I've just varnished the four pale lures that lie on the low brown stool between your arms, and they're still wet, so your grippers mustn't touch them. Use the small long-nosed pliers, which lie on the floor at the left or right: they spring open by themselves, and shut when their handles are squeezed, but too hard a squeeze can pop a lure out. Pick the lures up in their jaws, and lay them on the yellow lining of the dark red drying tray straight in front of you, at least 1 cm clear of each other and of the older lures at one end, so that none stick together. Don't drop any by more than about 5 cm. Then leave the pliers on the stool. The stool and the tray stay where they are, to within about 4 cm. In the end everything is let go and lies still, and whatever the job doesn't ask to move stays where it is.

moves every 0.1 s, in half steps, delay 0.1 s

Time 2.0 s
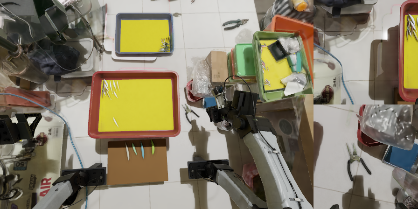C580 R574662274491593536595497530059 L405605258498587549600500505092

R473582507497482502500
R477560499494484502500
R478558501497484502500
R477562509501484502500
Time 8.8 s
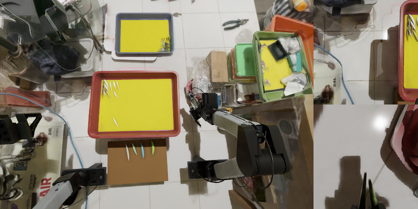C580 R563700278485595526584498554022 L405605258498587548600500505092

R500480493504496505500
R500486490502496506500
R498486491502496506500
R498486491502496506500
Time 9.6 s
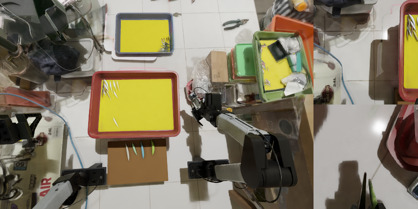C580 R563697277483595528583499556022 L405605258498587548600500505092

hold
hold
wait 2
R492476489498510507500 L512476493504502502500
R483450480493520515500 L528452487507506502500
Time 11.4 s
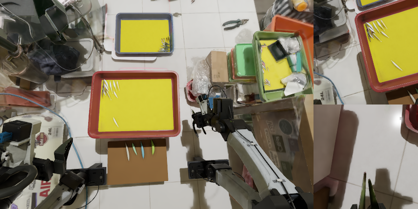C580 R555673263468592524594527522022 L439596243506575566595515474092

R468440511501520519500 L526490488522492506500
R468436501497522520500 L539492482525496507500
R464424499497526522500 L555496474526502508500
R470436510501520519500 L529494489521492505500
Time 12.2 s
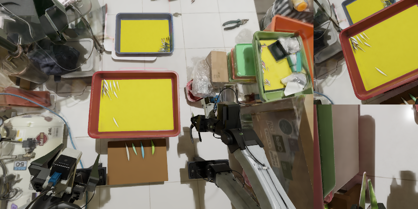C580 R549658258459587528591542500022 L457597234510563577589528465092

R471436504499520518500 L543496491522498503500
R469434498494522519500 L554496485525504504500
R465422493494526522500 L568496478529508506500
R472434503499520518500 L549496486524504505500
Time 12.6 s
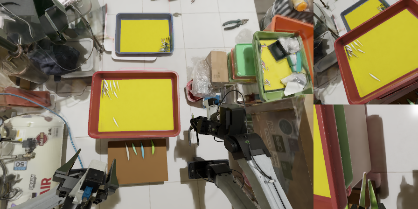C580 R546652256456585529587548490022 L466599231511558581586535464092

R473436500497522520500 L551496488522504503500
R471434494494522519500 L557496483525508504500
R466422490495524524500 L574500476526512505500
R472432498499520518500 L555498484522508503500
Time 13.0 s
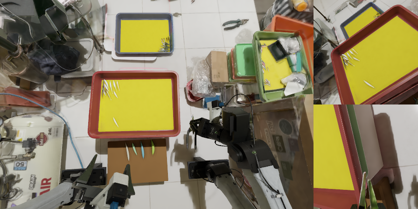C580 R543643254452582532580556479022 L478601226515550586581543461092

R473434497497522520500 L555498484524508505500
R472434493493524520500 L563496481524512505500
R470422490494526522500 L580500474528516507500
R475434496496522518500 L556498481522512509500
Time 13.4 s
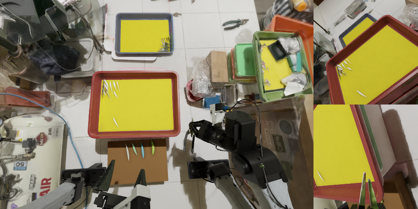C580 R539635251448578535573562469022 L489603222520543588578547459092

R476436495496522518500 L554498483524512512500
R477436492493526518500 L563496481525514511500
R475424489493528520500 L579502472529516513500
R483436497496524515500 L555500480525512517500
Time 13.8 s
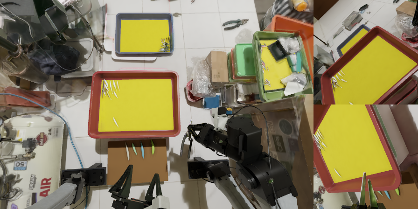C580 R536628248445575537565566462022 L498604219525537590574552458092

R487444499495524514500 L554502483526512518500
R487450499494522512500 L564498483527514513500
R485444496495522514500 L573504478530516518500
R488452501498520511500 L550510483526512525500
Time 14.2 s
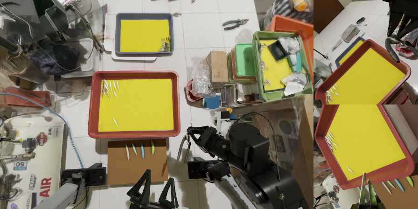C580 R534622246443572539556569454022 L510605216532529590572555457092

R494464505500516507500 L538514502524510529500
R497476510501510502500 L536510516520508520500
R497478510503506500500 L534512522518506521500
R497478510 L517510523516502525500
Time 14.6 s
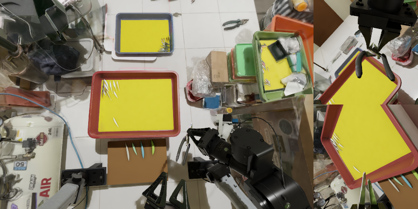C580 R533619245443571541551570450022 L520607215538522590566562457092

R496478508 L511510525511500522500
R496484508 L511512525508500514500
R498494507 L510514527505500511500
L508516524504500512500
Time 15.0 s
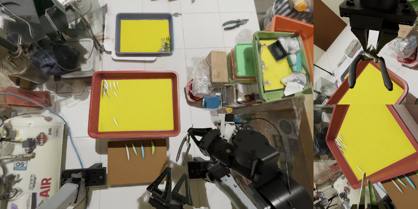C580 R533616246443569544550572451022 L521608219537520591563567460092

L507512520503502510500
L509510518502502506500
L509510518502500506500
L507508517500500507500
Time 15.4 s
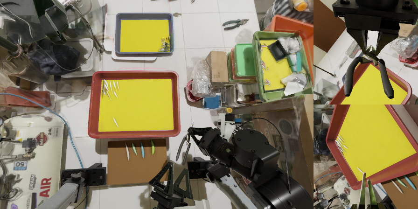C580 R533616246444570544550571451022 L522609222536520591561568461092

L505506511
L506506505
L505506504
L505504504
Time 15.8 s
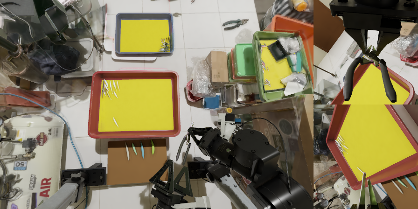C580 R533616246444570544550571451022 L522609222536521591560569460092

L505504504
L505504504
L504500502
L501498502
L501494502
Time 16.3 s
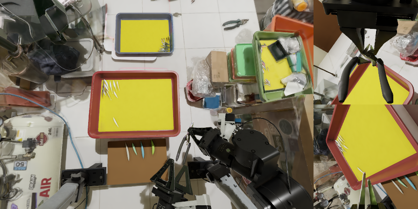C580 R533616246444570544550571451022 L522610223536521591559570460092

L501494502
L500494500
L502494499
L502494499
L502494499
L502494499
L513494521504502495484
L521494539507502492484
L511510539508502504491
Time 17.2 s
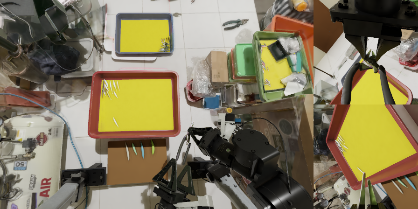C580 R533616246444570544550571451022 L525607225537518591565565461081

L505536534507504522500
L510540527504506522500
L513538528502504516500
L511536525502504513500
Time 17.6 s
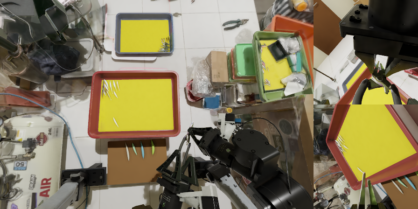C580 R533616246444570544550571451022 L527606232537515592565566463077

L509534518501504512500
L505532511501504512500
L504534509501504512500
L505534511500504510500
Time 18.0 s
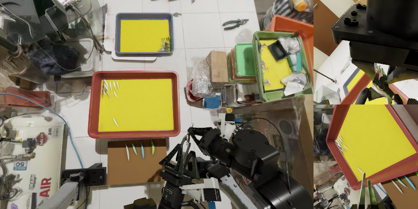C580 R533616246444570544550571451022 L528607234537514592565567463077

L503534515500502510500
L503536515498502511500
L503532508500502510500
L501528502499504508500
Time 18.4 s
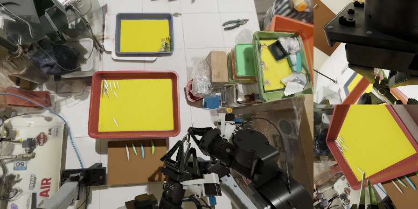C580 R533616246444570544550571451022 L529608237537515592564568464077

L499524498500504507487
L499524498500502507487
L497524500500502507494
L496524501500500507500
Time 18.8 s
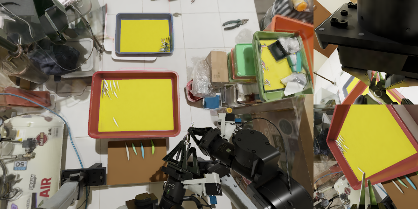C580 R533615246443570544550571451022 L530608237538515591563568462065

L496522501499500506500
L496514501
L497508500500500503488
L498504501498500501488
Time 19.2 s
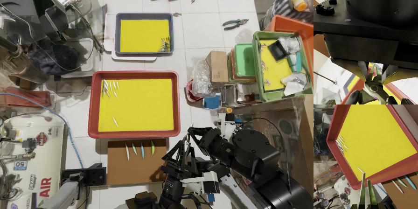C580 R533615246443570544550571451022 L529611237538516591561570462059

L500502500500500500494
hold
hold
hold
L500502500500500500507
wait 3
R502502499500500500529
